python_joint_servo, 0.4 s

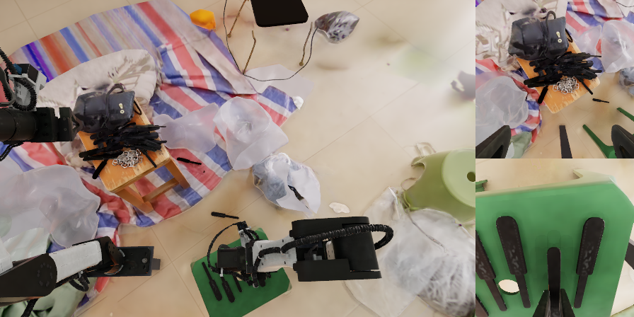R joints 91 103 33 -21 0 71, -4 -92 -75, 0 -1 -100, 34 -94 1, 9. L joints 13 76 98 -84 7 11, 273 352 312, 49 -2 -87, 0 -100 2, 94. Camera -33 -48 837, 38 0 -92, -2 -100 -1
right.servo_j([1.590, 1.802, 0.583, -0.362, 0.002, 1.240])
right.gripper.move(0.009)
left.servo_j([0.221, 1.329, 1.716, -1.463, 0.122, 0.193])
left.gripper.move(0.094)

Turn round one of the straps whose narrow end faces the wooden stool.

right.servo_j([1.590, 1.800, 0.585, -0.362, -0.002, 1.224])
right.gripper.move(0.000)
